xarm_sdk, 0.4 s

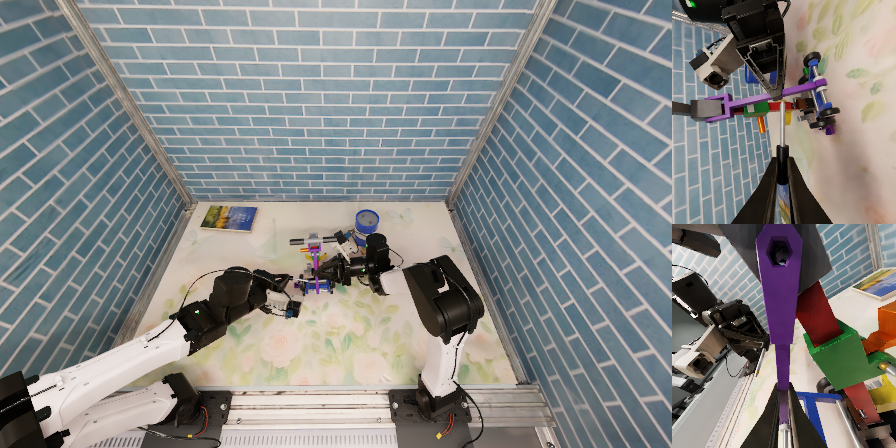R 312 -16 142, -12 99 -5, 82 7 -56, 9. L 277 74 166, 68 -54 -49, -49 17 -86, 11. Camera -53 -58 801, 64 -1 -77, -1 -100 1
right.set_servo_cartesian([311.6, -16.4, 142.4, -95.0, -55.6, 11.2])
right.set_gripper_position(86)
left.set_servo_cartesian([276.6, 74.1, 166.4, -119.9, -8.5, -123.3])
left.set_gripper_position(106)

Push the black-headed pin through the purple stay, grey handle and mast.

right.set_servo_cartesian([311.4, -16.4, 142.5, -95.0, -55.6, 11.3])
right.set_gripper_position(0)
left.set_servo_cartesian([325.3, 80.1, 211.2, -105.1, -5.8, -118.5])
left.set_gripper_position(0)
